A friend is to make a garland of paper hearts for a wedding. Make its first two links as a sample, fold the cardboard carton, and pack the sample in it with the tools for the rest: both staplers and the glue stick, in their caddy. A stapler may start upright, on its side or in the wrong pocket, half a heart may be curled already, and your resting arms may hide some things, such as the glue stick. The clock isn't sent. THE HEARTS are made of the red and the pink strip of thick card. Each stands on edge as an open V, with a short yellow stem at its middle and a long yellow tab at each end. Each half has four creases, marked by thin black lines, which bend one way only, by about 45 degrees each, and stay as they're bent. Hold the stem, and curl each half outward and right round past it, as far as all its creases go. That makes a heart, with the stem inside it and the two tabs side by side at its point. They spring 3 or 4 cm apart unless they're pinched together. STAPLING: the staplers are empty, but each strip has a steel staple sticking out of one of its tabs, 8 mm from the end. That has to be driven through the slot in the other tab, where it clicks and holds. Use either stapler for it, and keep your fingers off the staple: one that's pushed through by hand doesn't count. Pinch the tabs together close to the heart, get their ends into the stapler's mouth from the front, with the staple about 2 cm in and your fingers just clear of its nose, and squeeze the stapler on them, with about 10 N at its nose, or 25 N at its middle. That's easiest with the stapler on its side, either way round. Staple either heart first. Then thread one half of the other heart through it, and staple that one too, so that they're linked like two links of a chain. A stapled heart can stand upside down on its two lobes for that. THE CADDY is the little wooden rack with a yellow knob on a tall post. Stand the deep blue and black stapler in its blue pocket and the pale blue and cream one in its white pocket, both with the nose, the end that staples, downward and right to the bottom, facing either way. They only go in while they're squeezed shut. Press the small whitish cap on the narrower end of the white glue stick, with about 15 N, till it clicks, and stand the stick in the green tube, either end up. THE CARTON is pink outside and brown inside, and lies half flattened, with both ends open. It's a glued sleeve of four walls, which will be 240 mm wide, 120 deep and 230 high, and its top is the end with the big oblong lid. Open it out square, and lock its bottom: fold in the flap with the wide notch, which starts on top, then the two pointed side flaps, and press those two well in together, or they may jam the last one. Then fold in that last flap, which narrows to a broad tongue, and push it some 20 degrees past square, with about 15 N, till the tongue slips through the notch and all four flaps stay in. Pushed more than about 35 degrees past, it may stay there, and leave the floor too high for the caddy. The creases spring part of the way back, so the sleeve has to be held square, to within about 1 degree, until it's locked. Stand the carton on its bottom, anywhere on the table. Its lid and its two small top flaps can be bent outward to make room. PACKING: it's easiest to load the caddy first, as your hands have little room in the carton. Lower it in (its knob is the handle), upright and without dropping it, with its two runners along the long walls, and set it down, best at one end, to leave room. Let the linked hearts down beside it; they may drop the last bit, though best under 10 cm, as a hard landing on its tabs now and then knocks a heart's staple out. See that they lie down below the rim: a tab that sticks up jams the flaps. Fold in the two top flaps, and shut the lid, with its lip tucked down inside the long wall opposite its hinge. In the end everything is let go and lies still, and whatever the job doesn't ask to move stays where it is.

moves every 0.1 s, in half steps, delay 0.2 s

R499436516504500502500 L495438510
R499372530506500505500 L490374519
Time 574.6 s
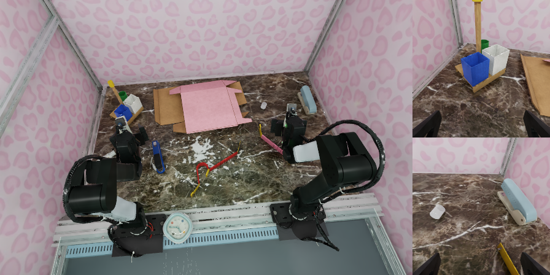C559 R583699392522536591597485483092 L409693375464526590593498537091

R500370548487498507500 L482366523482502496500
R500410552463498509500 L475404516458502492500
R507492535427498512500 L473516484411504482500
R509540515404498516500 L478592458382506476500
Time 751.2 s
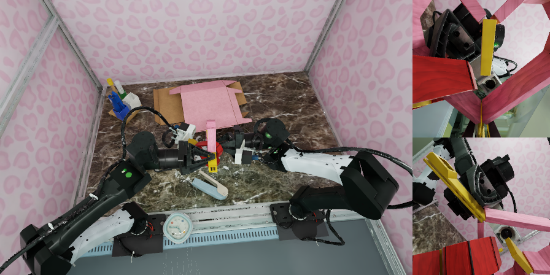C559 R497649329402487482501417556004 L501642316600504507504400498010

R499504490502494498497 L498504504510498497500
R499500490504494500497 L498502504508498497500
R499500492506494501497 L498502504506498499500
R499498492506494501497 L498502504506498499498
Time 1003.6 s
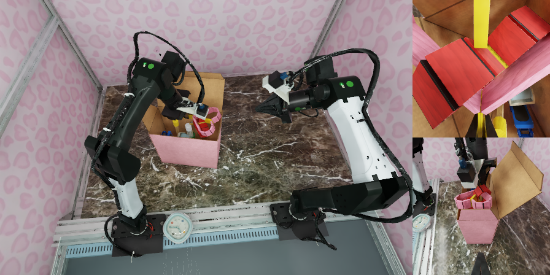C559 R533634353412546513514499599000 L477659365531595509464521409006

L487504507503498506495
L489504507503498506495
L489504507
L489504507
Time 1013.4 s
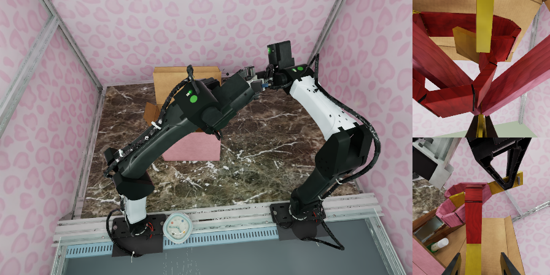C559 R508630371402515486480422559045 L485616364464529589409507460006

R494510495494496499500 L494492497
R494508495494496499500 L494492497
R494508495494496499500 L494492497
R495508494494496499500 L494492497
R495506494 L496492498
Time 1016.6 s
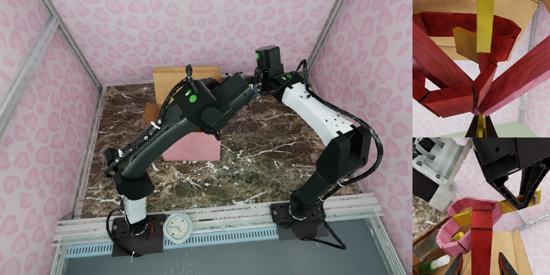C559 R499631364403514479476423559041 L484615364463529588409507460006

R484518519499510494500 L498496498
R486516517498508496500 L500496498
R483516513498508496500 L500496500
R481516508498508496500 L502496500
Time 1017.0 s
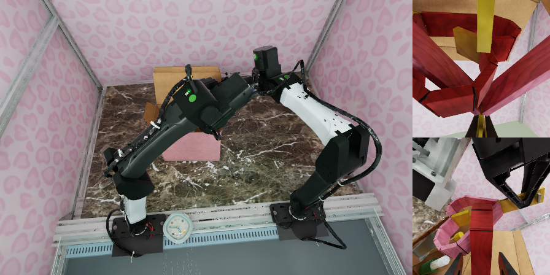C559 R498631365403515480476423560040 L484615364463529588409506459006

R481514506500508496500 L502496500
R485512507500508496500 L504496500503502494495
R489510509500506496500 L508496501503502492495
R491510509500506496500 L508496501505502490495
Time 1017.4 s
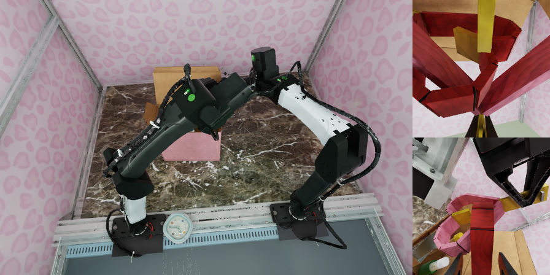C559 R496632365403515481476424560040 L483615364462530588409503459006

R493510509498506496500 L512498501503500492495
R493508509500506496474 L512498501503500492495
R495508510500506496474 L512500501503500492495
R495510508498506496486 L514506505
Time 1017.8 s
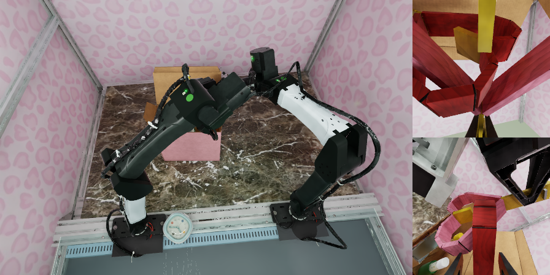C559 R496632365403515481476424560034 L482614364463530588409505460006

R495512508497506494491 L512504505
R495512508497506494491 L514504505
R495512508497506494491 L514504505
R495512508497506494490 L514504505
R495512508497506494490 L514504505
R497510508498506496490 L514504505
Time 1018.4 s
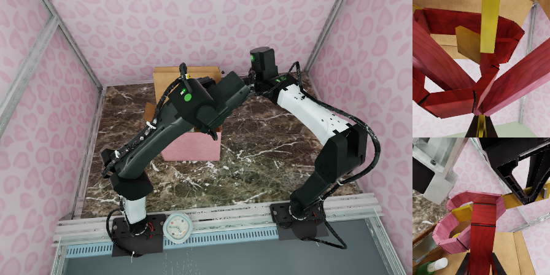C559 R495632365403515481476423559024 L482614363463531588409506460006

R497510508498506496490 L514504505
R497510508498506496490 L513504507
R497510508498506496490 L513502507504500496495
R499510508498506496490 L513502507504500496495
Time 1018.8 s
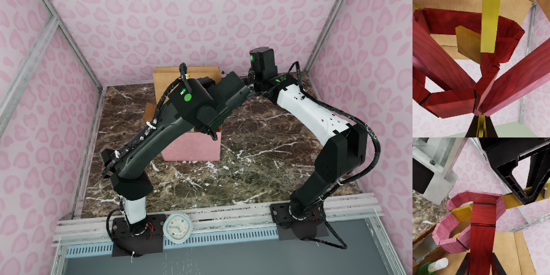C559 R495632365403515481476423560024 L482614363463531588409505460006

R499510508498506496490 L513502507504500496495
R499508508498506498490 L516502505504500496495
R499508508498506498490 L516502505504500496495
R499508508 L514500505505500494495
R499508508 L514500505505500494495
R499508508 L514502505504500496495
R499508508 L514502505504500496495
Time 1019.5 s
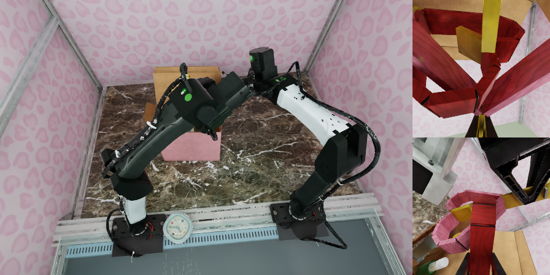C559 R495632365403516482476424560023 L482615363463531588409505460006

R499508506 L514502505504500496495
R500506504 L514500505505500494495
R502504504 L514498505505500494495
R502504504 L514498505505500494495
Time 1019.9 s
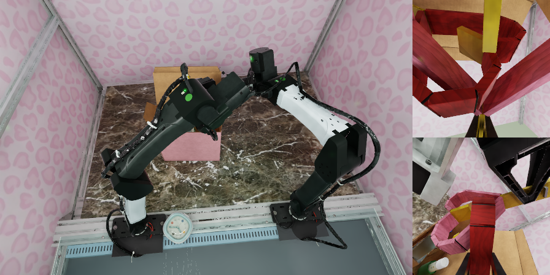C559 R495633365403516482476424561023 L482615364463531588409505459006

R502504502 L514498503505500494495
R502504502 L514498503505500494495
R502504502 L514498503505500494495
R502504502 L514498503505500494495
R502506502 L514498503505500494495
R502504502 L514498503505500494495
R502504502 L512498503505500494495
L510498503505500494495
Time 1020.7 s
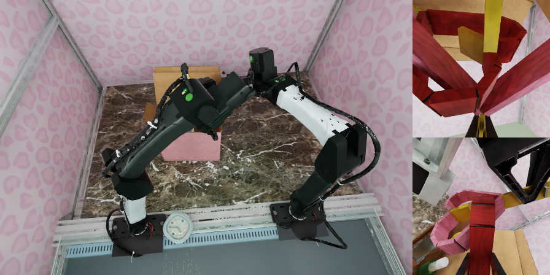C559 R495633365403516483477424561023 L482615364463531588409504459006

L508496501505500494495
L508496501505500494495
L508496501505500494495
L508496501505500494495
L508496501505500494495
L508496501505500494495
L508496501505500494495
L506496503504500496495
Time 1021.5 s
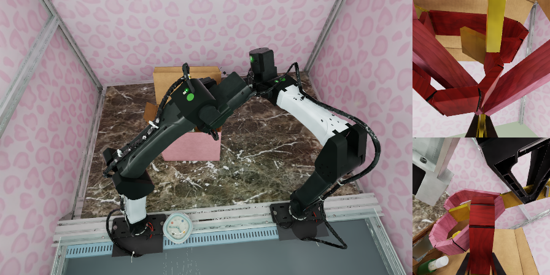C559 R495633366403516483477424561023 L483615364463531588409505459006

L506496503
L506498503
L504498502
L504498502
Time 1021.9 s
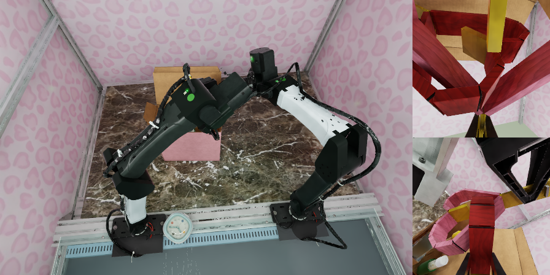C559 R495633366403516484477424561023 L483615364463530588409505459006

L504498502
hold
R507484491508502501490
R514466483518506504490
R515464483522510506490
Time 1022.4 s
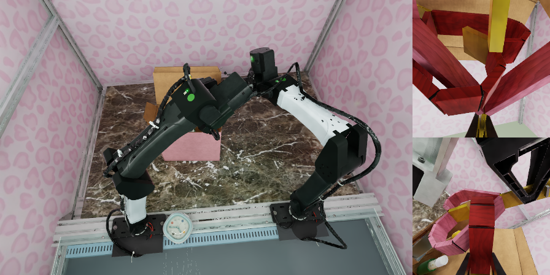C559 R495633366403516484477424561023 L483615364463530588409506459006

R513464485526510506490
R509464489527506508490 L494500503
R507464489527504510490 L492502503
R505464488527504510490 L490502503
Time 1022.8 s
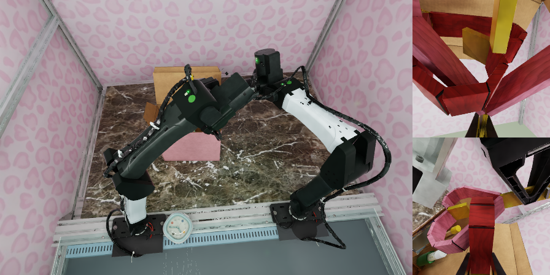C559 R497632365402519493480421558023 L485615364465530589408508461006

R505462486529504511490 L490502503
R501454492531500509490 L488502501
R496446496533496509490 L486504501497498506495
R494456501532490505490 L486504501497498508495
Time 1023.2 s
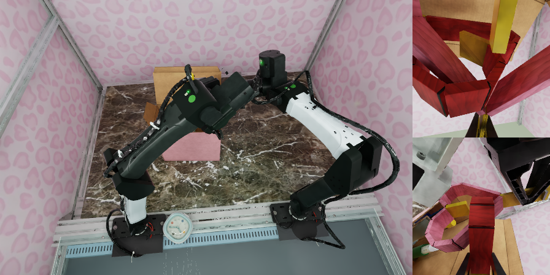C559 R499631366402519501484416552023 L485614364465529589409511461006

R492466505530488503490 L486506501495498508495
R490468501524486504490 L486506499494500505495
R494470499524486504490 L488508497492502505495
R498468500524484502490 L488508495491502507495
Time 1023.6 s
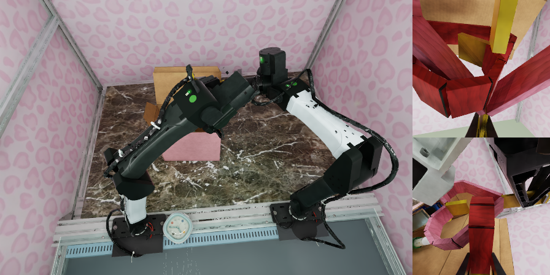C559 R499629367402521503482412544023 L485614365464527589409511460006

R498470500522486502490 L488508495491502507495
R500470500522486502490 L488508495492502505495
R502478498516490503490 L488510495492502505495
R502486498510490505490 L488510495489502507495
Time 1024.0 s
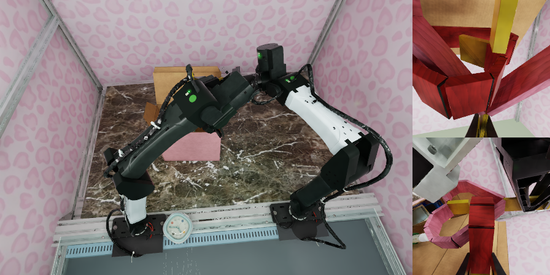C559 R498629368403523500478410537023 L485614365463527589409512459006

R502492498506492505490 L488510495489502507495
R500496498504492504490 L487508493489502507495
R500502498502492504490 L487508493489502507495
R500500498500492504490 L489508493491502507495
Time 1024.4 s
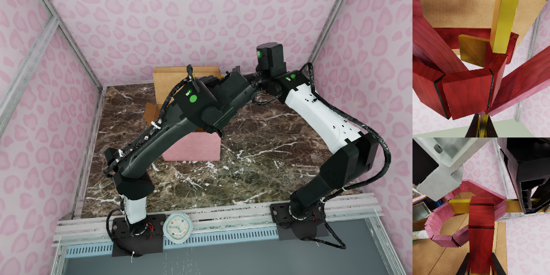C559 R498629368403525500477409534023 L485614365463527589409512459006

R500500498500494504490 L489508493492502505495
R498498498500494504490 L488506495492502505495
R500498500500494504490 L488506495492502505495
R500498498500494504490 L488506495492502505495
R500498498500494504490 L486506495492502505495
R500498500500494504490 L488506495492502505495
R500498500502494504490 L488506495492502505495
R500498500500494504490 L488506495492502505495
R500498498500494504490 L488506495492502505495
R498498498500494504490 L489506493492502505495
R498498500502494504490 L486506495492502505495
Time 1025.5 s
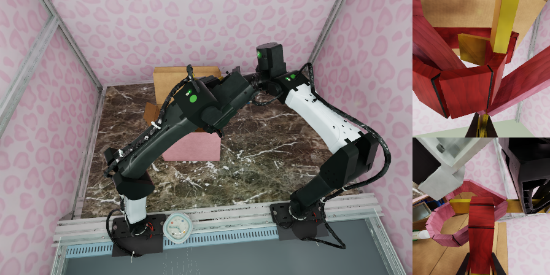C559 R499629367403525499476409534023 L485614365464527589409511459006

R498494500502494504490 L486502495494500505495
R500494500502494504490 L486502495495500506495
R498492502503494506490 L489500493495500506495
R498492502503494506490 L488500495495500508495
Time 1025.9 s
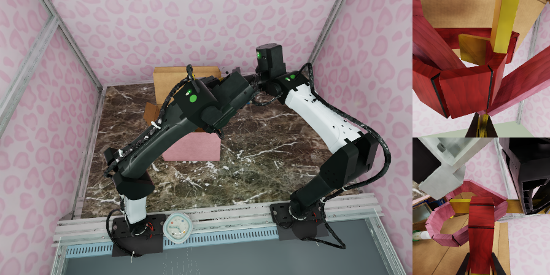C559 R499630367403525499476409534023 L485615365464529589409511460006

R498492502503494506490 L486500495495500506495
R498492502503494506490 L486498495495500508495
R498492502503494506490 L486498495495500508495
R500492502503494506490 L486498495495500508495
R502490504503494506490 L486498495497500506495
R502490504503494506490 L486498495497500506495
R504490504503494506490 L486498495497500506495
R504490502503494506490 L486498495497500506495
R504490502503494506490 L486498495497500506495
R502490502503494506490 L488496495497500506495
R502488502503494506490 L490496495497500506495
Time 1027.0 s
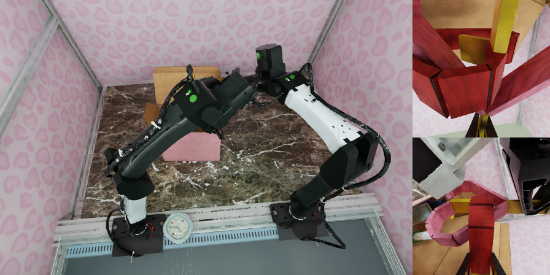C559 R499630367403525498476409535023 L485615365465530589409510460006

R504488502503494506490 L490496495497500506495
R504488502503494506490 L492496495
R504488502503496506490 L492496495
R504488502503496506490 L492496495
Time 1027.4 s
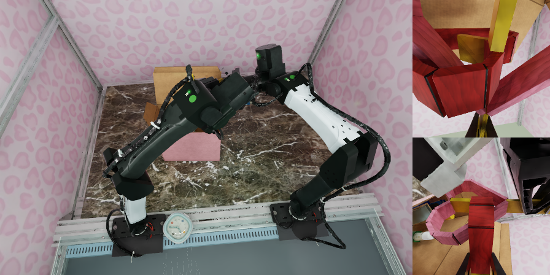C559 R498630367403525497475409534023 L485615364465530589409510460006

R504488502503496506490 L490494497
R504486504503496506490 L490494497
R504486504503496506490 L492494497
R504486502503496506490 L492494495
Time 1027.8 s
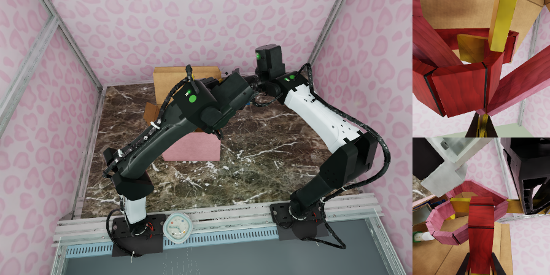C559 R498631367403525497475409534023 L485616364465530589409510460006

R504486504503496506490 L492494495
R504486504503496506490 L492494495
R504486504505496506490 L492494497
R506484505505496506490 L490494497
R509482507505496506490 L490494497
R511482507505496506490 L492494495
R513482507505496506490 L492494495
R515480509505496506490 L492492497
R515480509505496506490 L490492497
R513482507503496506490 L490492497
R510484505503496506490 L490492497
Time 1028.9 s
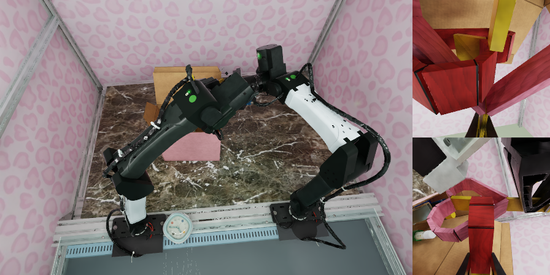C559 R500631367403525497475409534023 L485616364465531589409510461006

R506482505503496506490 L490492497
R506482505505496506490 L490492495
R506482505505496506490 L490492495
R506482503505496506490 L490492495
R506482505505496506490 L490492497501498506495
R506482505505496506490 L490492497501498506495
R506482505505496506490 L490492497501498506495
R506482505505496506490 L490492497501498506495
R506482505505496506490 L490492497501498506495
R504482502505496506490 L490492497501498506495
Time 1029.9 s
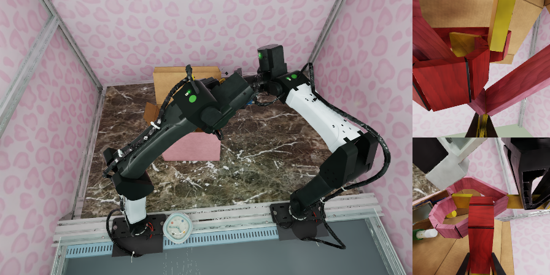C559 R500631368403526497475410535023 L485616364465531588409510461006

R502476498505494506490 L492496497
R500472498507496507490 L498502498
R500470498507496509490 L502506500
R500466498509498509490 L504510500
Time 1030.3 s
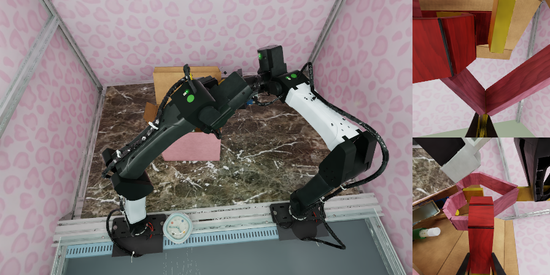C559 R501633368404526496474410536023 L484614364463528589409510460006

R500466500509498509490 L506512503
R500466500509498509490 L506512503494502501495
R500466500509498509490 L506514503494502501495
R494470497509498507490 L498510498
R488474495507498507490 L492512495496502500495
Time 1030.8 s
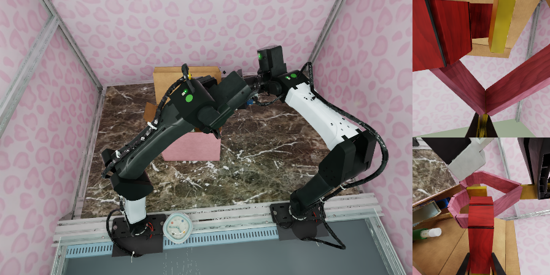C559 R501633368404526496474411536023 L483613364463528589409510459006

R482478494507498507490 L485508493
R480482494506500505490 L481508492498502498495
R478488496506502505490 L482506494
R478494498 L486510497496502498495
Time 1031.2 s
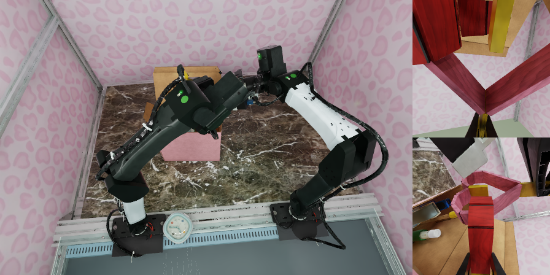C559 R500633367403526495474410536023 L481612362463527589409511459006

R478498500502504502490 L488512497496502498495
R478500500 L490514497
R484498501 L500516500
R484500503502506500490 L500516502496502498495
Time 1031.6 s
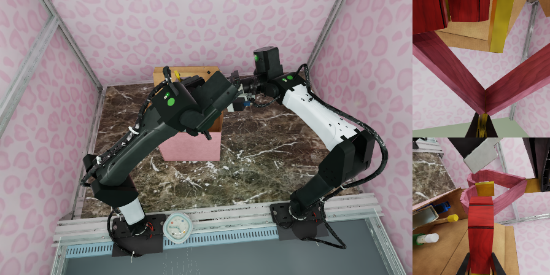C559 R498633366403525494474410535023 L476610361464527589410514459006

R486502503500506498490 L502518504
R484504503500506498490 L502518502
R484504501 L498514502496502498495
R484506503 L496512502
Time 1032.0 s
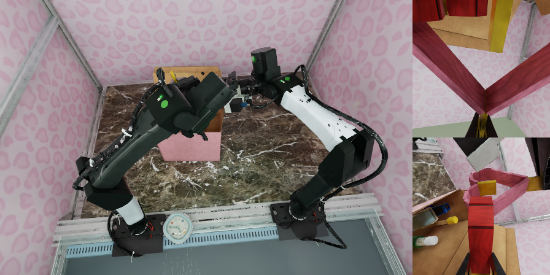C559 R496633366403525494474410535023 L473610360463526589410515459006

R482510500498506498490 L494512499496502496495
R486512503498506498490 L500512502496504496495
R492512503496506498490 L504514504
R495512506496506498490 L507514507
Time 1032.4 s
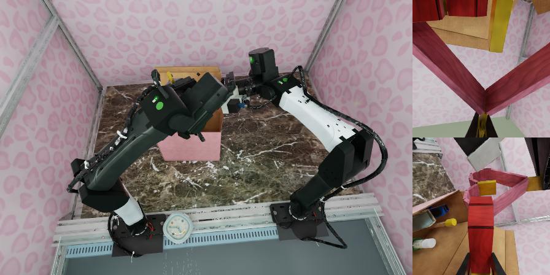C559 R494633365403525494474410535023 L471609359463526589410516459006

R495512508496506498490 L509512507
R495512506496506496490 L509512507
R497512506496506496490 L509514507
R497512506496506496490 L509514507
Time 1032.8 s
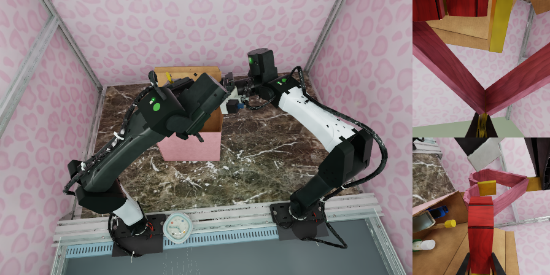C559 R494633365403525493475410535023 L471609359464526589410516459006

R497512506496506496490 L509514507
R497512506496506496490 L509514507
R497512506498506496490 L509514507
R497510506498506498490 L510512505
R498510504 L510510503
R498508504 L512510503
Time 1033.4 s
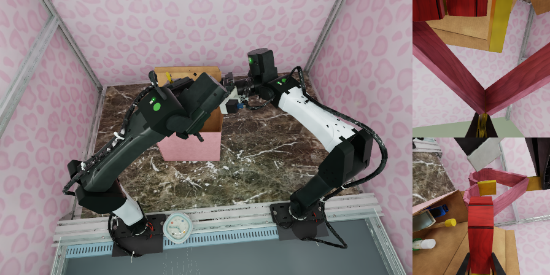C559 R494633365403525494474410535023 L471610359464527589410516459006

R498506504 L512510503
R500506504 L510510503
R500506504 L510510503
R500506504 L510510503
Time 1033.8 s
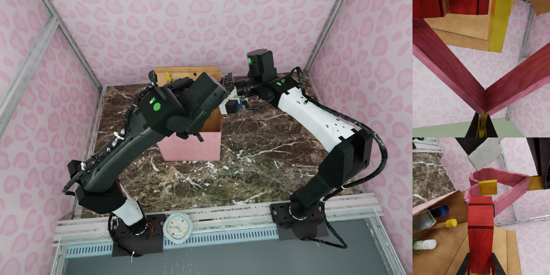C559 R493634365403525494474410536023 L471610359464527589410516459006

R500504504 L510510503
R500504504 L510510503
R500504502 L510508503
R500502502 L510508503
L508506503
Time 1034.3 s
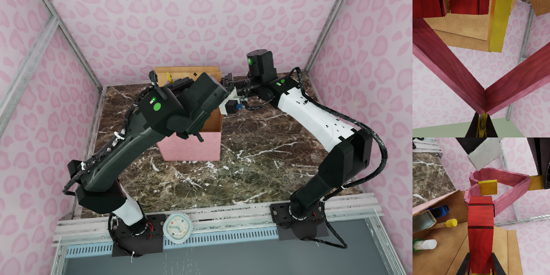C559 R493634365403525494474410536023 L471610359464527589410516459006

L508506503
L508504501
L508504501
L508504501
L506504503
L506504503
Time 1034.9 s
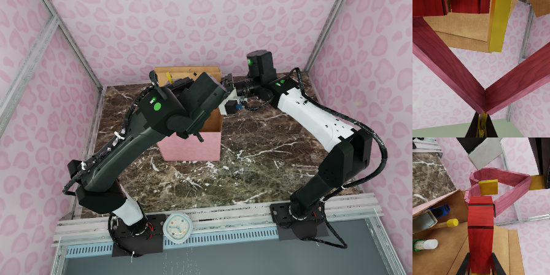C559 R493635365404526495474411537023 L471610359464528589410515459006

R500496502 L506504503
R500496500 L506504501
R500496500 L506504501
R502496500 L508504501
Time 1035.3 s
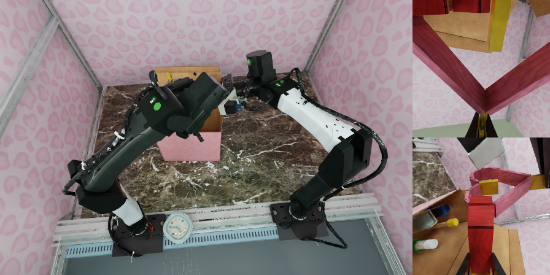C559 R493635365404526495474411537023 L471610359464528589410515459006

R500496500 L506504501
R500496500500500500520 L506504501
R500496500500500500520 L508504501
R500494498500498502514 L506504501
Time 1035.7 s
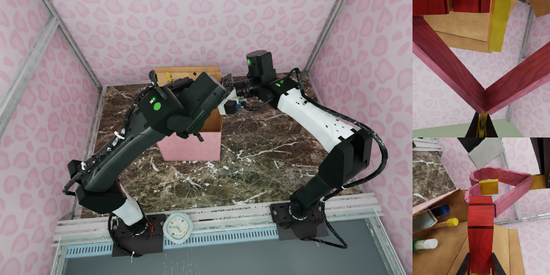C559 R493635366404526496474411537025 L471610359464528589410516459006

R501492492500494502500 L508506501
R501490488500492504500 L508506501
R499490488500492504500 L508504501
R499488488500492504500 L508506501
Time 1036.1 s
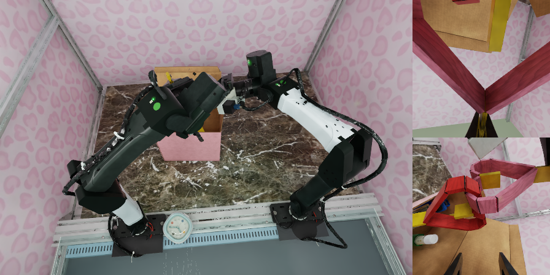C559 R493636367404528499474411537041 L471610359464528589410516459006

R499488488500492504500 L508504501
R499488488500492504500 L508506501
R499488488500492504500 L508506501
R518452479507490509500 L508506503
R537416471517490514500 L508506503
R549410468517490514500 L508506501
R557412469519490514500 L508506501
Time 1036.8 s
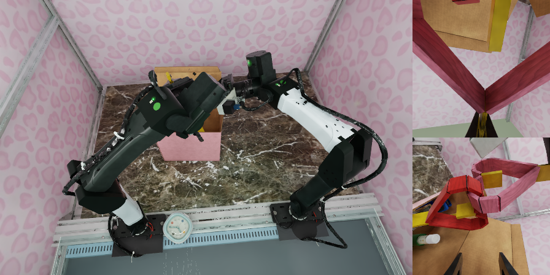C559 R494636367404529499473412538041 L471610359464528589410516459006

R561432471513488511500 L508506501
R560454475507486507500 L508506501
R561476489500486504500 L508506501
R563488495496486502500 L506506501
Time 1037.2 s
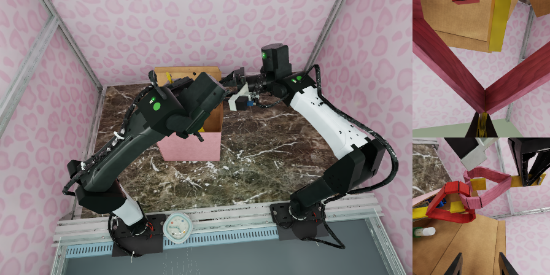C559 R503628366404526502476409533041 L471610359464528589410516459006

R559488491490488503500 L506506501
R555490487484492503500 L506506501
R549478466478496504500 L506504501
R546460454477500506500 L506504501
